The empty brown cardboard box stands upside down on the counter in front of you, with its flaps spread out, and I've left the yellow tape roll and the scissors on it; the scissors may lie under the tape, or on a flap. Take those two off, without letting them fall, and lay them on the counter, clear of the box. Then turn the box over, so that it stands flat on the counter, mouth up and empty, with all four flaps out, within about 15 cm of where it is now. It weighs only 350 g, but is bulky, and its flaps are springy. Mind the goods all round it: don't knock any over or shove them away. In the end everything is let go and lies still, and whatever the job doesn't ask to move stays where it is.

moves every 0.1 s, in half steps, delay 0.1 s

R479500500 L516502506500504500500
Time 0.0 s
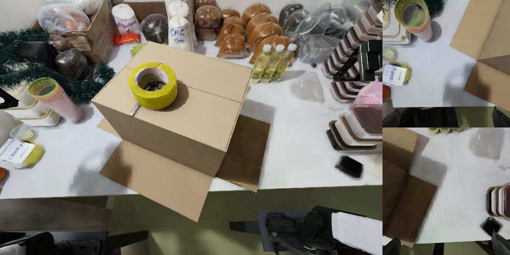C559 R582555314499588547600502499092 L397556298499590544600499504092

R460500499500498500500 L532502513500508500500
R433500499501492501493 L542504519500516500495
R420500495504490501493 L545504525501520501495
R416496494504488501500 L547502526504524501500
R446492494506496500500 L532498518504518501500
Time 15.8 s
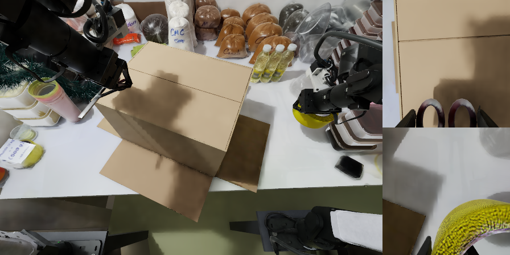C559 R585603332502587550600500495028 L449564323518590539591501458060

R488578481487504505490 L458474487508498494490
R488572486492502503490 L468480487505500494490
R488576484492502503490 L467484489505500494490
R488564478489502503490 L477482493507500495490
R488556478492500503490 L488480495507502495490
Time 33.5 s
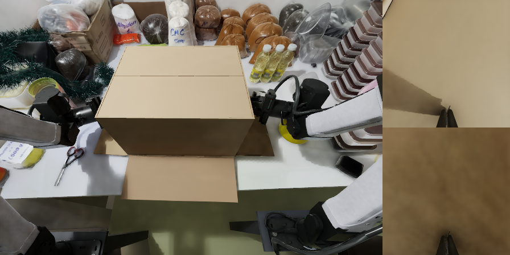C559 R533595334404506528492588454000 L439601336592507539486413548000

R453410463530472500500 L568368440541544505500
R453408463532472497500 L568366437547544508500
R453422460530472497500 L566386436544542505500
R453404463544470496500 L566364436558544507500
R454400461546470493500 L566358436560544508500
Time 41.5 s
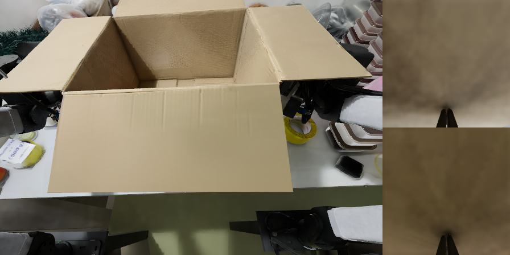C559 R534571329402503520502403524000 L440573331594504535505597474000

R454512467492476503500 L566494436501538496500
R456512465490476505500 L566502436496538496500
R456512465490476505500 L566502436497538497500
R454516464486476504500 L566502436497538497500
R456522463483476504500 L566496436503538497500
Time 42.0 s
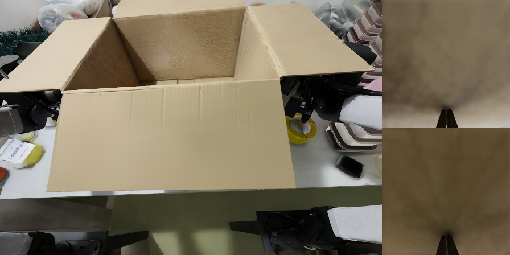C559 R534570330402502521502402521000 L440573331594504535506596473000

R454520464486476504500 L565488437506538497500
R454518464487476502500 L565488437506538497500
R454520464487476502500 L565488437506538497500
R456514465492476503500 L566484439507538495500
R454506467496476504500 L566482439507538495500
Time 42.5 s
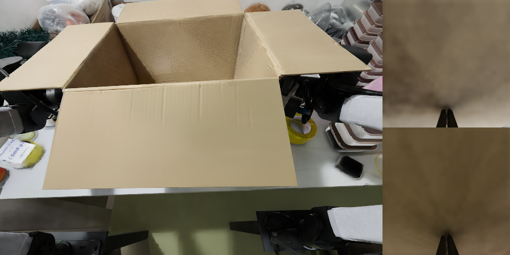C559 R534572329402503520502403526000 L440574331594505534505596472000

R454508467494476503500 L566486439504538496500
R454516464486476504500 L565490437501538496500
R454516464489476503500 L565490437501538496500
R456512465490476505500 L565490437501538496500
R456512465489476503500 L565490437501538496500
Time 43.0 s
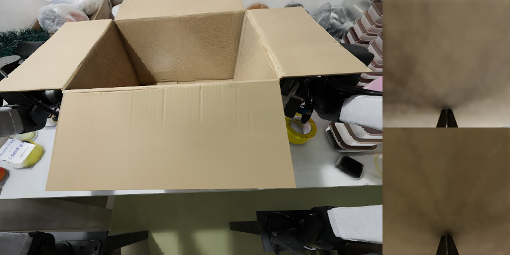C559 R534571329402503521502403522000 L440574331594504534505597475000

R454518464483476504500 L565490437501538496500
R454518464487476502500 L565490437501536496500
R454514464492476503500 L565490437501536496500
R456510465494476503500 L565490437501536496500
R454508467493476505500 L565490437501536496500
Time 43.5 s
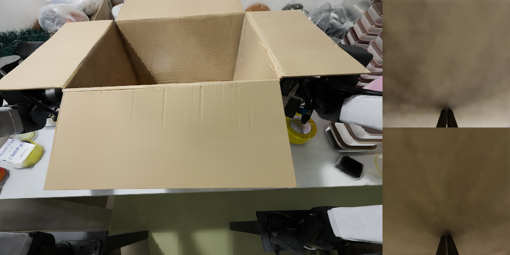C559 R534572329402503521502403525000 L440574331594504534505597474000

R454510464490476505500 L565492437501536496500
R454514464486476504500 L565492437500536494500
R456520463483476504500 L565492437498536496500
R454518464486476504500 L565500437494538495500
R454514464489476503500 L565500437497538497500
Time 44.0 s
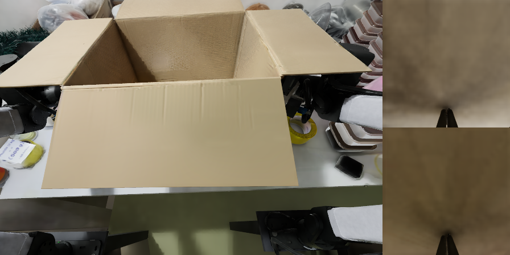C559 R534571330402503521502403524000 L440572331594503534505597476000

R454516464489476503500 L565498437498536496500
R454516464489476503500 L565494437503536497500
R454514464489476503500 L565492437503536497500
R454516464489476503500 L565496437498536496500
R454516464489476503500 L565494437501536496500
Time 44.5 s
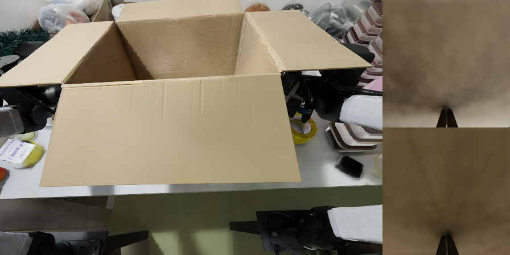C559 R534571330402503521502403523000 L440573331594504534505597474000

R454516464489476503500 L565494437500536497500
R454516464489476503500 L566500436497536497500
R454514464489476503500 L565496437503536497500
R454516464489476503500 L565490437506536497500
R454516464489476503500 L565492437503536497500
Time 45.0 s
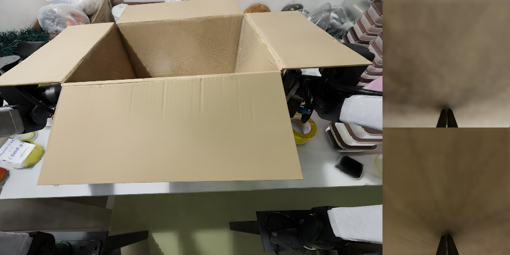C559 R534571330402503521502403523000 L440573331594504534506596474000

R454516461489476503500 L565494437503536497500
R454514464489476503500 L565492437503536497500
R454514464489476503500 L565492437503536497500
R456516463489476503500 L565492437503536497500
R453532463493476502500 L565508437506536497500
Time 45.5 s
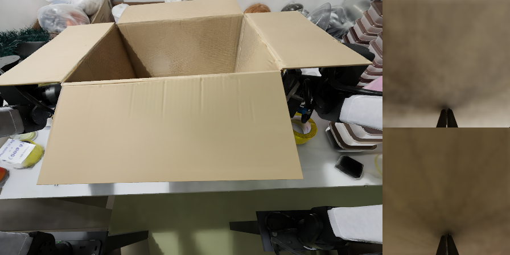C559 R534571330402503521502403523000 L440573331594504534505596474000

R453546463497476503500 L565522437510536498500
R453576463506474500500 L565554437516536501500
R454602461506474500500 L565582437519538503500
R454588458508474500500 L565572437519538503500
R454588458507476501500 L563568439520536502500
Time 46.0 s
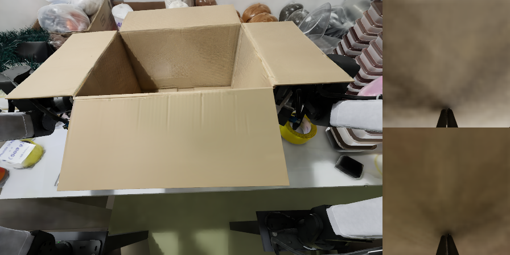C559 R534580330402503521500401515000 L440582331594504534503598480000

R457588461506478500500 L561568439523532502500
R457576458496478502500 L561556439511532499500
R458572460490480502500 L557558441500530497500
R461568465490482502500 L555552445500530497500
R463572466487482502500 L552556445494528497500
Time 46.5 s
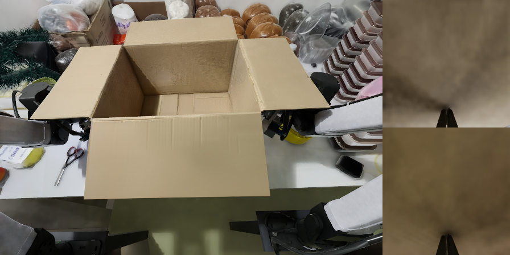C559 R534592331402503522498400507000 L440594331594504535499600492000

R464572465487484502500 L550556445494526497500
R464556465487484502500 L550540445498526496500
R464548465486484501500 L551544444493526496500
R473534473489490501500 L541538448484522497500
R481526480493492502500 L532530456486518498500
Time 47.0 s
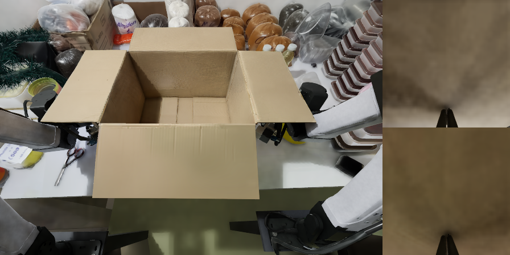C559 R534601331403504522498400509000 L440600332594503535498600495000

R492524488492498500500 L517526464489512498500
R504524496487502502500 L502522474493506499500
R524520489483510501514 L484520467489498498514
R540518482479516502507 L467516462483490498507
R556516477472526504533 L451510459477480495533
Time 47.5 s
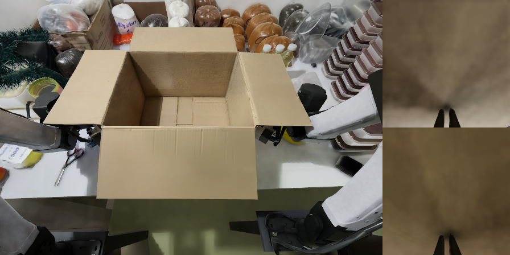C559 R535602331403505524498400510006 L440603330594505534499599489006

R564506480472534504529 L435490468481468497529
R563504481468536506540 L433480472483464495540
R557504484468536506535 L438482479480464495535
R546510488469530507521 L450488484480468495520
R539512490472526507525 L458490487483472495524
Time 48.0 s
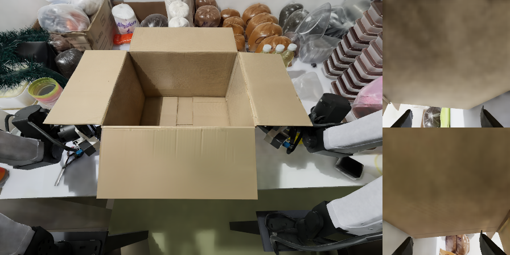C559 R546601327409507541502402521068 L430603324588507548505597476069

R533516490474524508521 L464494486487474496520
R531514490476522508510 L465496488487476496509
R526514492478518507500 L470494489489480498500
R524512492481516507500 L471492490493482499500
R524512492485514505500 L474494487494484497500
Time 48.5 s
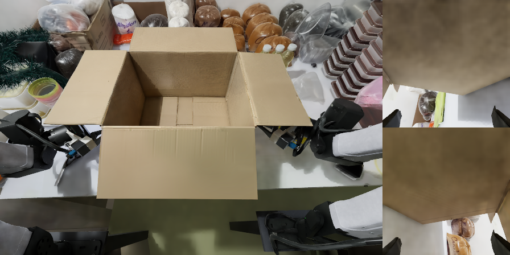C559 R552601326414509550507404528090 L424603323582509556510595470090

R522514490483512506500 L474496484494486497500
R521514489485510505500 L475496486494488497500
R514514491487508505500 L481494488497490500500
R508512491490506505500 L488494486497492500500
R504514490492504503500 L492494488499494501500
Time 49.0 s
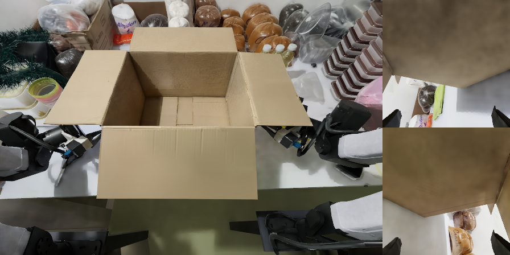C559 R555601326416509553509405531090 L421603323580510560513594468090

R504516490489504503500 L492494488499494501500
R504514490490504505500 L492496488500494500500
R505512491492504503500 L491494489501494501500
R504510493492504503500 L494496492
R501508496492502503500 L496496496
